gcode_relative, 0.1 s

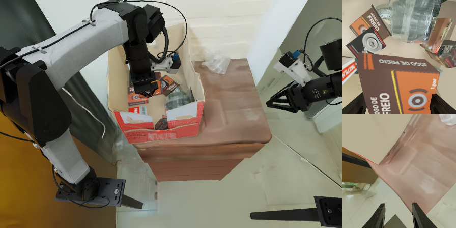R 266 -140 175, 14 64 -75, 71 -59 -37, 39. L 317 244 162, 6 -2 -100, -95 -31 -5, 84. Camera -56 113 649, 48 8 -87, 9 -100 -4

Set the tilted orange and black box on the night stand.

T1 G91 G1 X13.9 Y1.0 Z7.7 A3.5 B3.1 C-2.0 S49.2
T2 G91 G1 X2.6 Y-2.5 Z11.8 A-5.4 B-1.4 C1.7 S54.9
